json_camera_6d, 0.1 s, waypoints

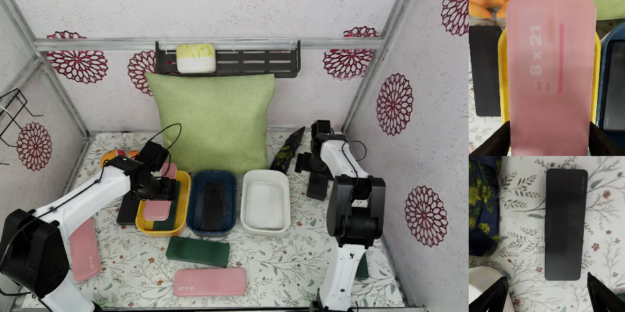R 282 59 964, 12 39 91, 95 21 -21, 86. L -240 123 868, 1 36 93, 100 0 -1, 76. Camera 878, 0 -64 -77
{"right": {"position": [0.282, 0.059, 0.964], "rotation": [0.273, -0.898, 0.345, 0.955, 0.209, -0.211], "gripper": 0.086}, "left": {"position": [-0.240, 0.123, 0.868], "rotation": [0.003, -0.933, 0.359, 1.000, 0.001, -0.006], "gripper": 0.076}}

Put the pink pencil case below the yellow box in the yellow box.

{"right": {"position": [0.303, 0.053, 0.976], "rotation": [0.273, -0.904, 0.329, 0.958, 0.223, -0.181], "gripper": 0.086}, "left": {"position": [-0.240, 0.123, 0.868], "rotation": [0.004, -0.931, 0.365, 1.000, 0.003, -0.004], "gripper": 0.035}}
